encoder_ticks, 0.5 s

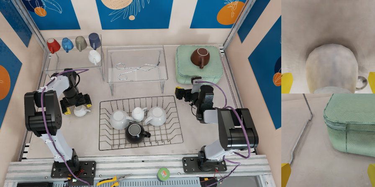R joints 0 88 23 40 -15 4, 381 -265 82, 87 25 -42, 19 -97 -17, 93. L joints 3 107 70 -60 2 -17, 301 313 35, -12 -3 -99, 34 -94 -1, 92. Camera -144 2 964, 49 -2 -87, -4 -100 0
2042,3051,2309,2508,1879,2094,93,2087,3263,2843,1371,2070,1850,92

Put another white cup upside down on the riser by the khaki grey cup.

2042,3051,2309,2508,1879,2094,93,1917,3091,2585,1726,1694,1449,93
